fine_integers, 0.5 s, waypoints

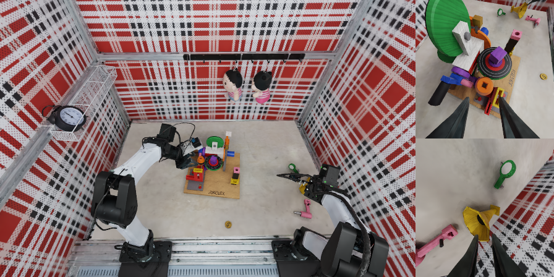R 242 -430 83, 48 -31 -82, 68 -45 57, 24. L 344 116 168, 18 -69 -70, -97 -26 0, 52. Camera -126 56 880, 64 0 -77, -1 -100 0
24245,-43025,8310,22729,12220,3878,2436,34359,11592,16848,20102,-15400,8373,5158

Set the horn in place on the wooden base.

25689,-43856,6843,22561,12149,4019,2428,34333,11591,16836,20105,-15395,8357,5170
